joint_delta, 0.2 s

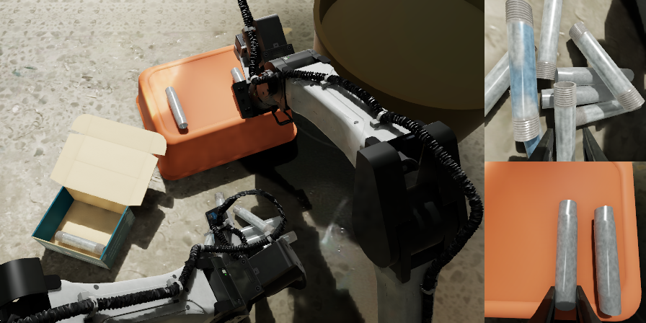R joints 22 122 101 -36 0 0, 503 -27 119, 51 21 -84, 38 -93 0, 20. L joints -63 90 40 -17 -23 -81, 201 -15 33, 51 -13 -85, 29 -90 32, 29. Camera 0 4 720, 51 -2 -86, -1 -100 1

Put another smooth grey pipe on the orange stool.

R500502498510508500480 L506504497509500503499
